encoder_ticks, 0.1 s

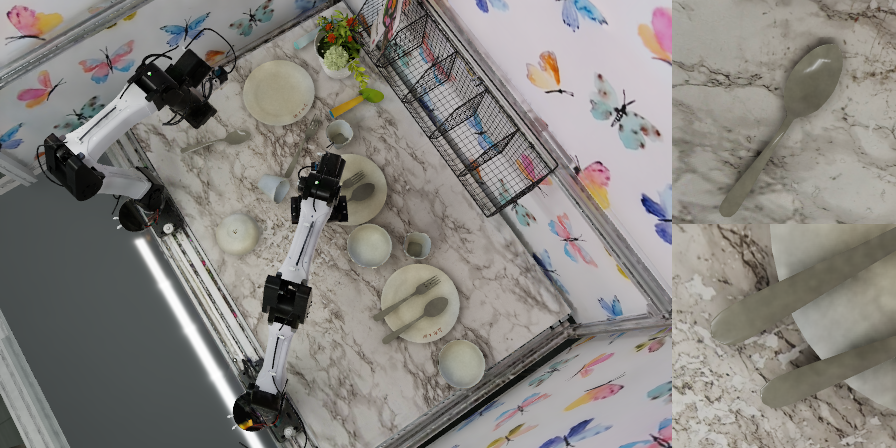R joints 39 141 136 -85 -4 -19, 346 15 94, -6 7 -100, 87 -48 -9, 92. L joints 13 72 69 -73 1 1, 239 363 190, 23 5 -97, 22 -98 0, 0. Camera 197 -303 1445, 13 20 -97, 84 -54 0
2496,3656,3590,1084,1998,1827,92,2197,2871,2837,1223,2061,2058,0

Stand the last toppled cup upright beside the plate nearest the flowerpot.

2491,3652,3601,1116,1931,1680,93,2197,2871,2837,1223,2061,2058,0
